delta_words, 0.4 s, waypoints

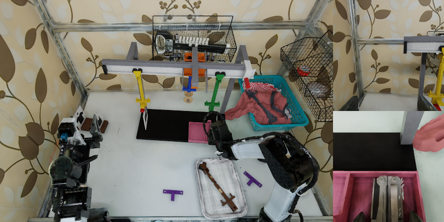R 234 844 529, 8 64 76, 99 0 -10, 50. L -277 502 372, -8 -20 98, 100 2 8, 68. Camera 881, -2 78 62, 100 2 0

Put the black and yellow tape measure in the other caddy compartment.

R up 29 near 46 tipnear 1 cw 1 open 1 L right 0 tipaway 0 close 1
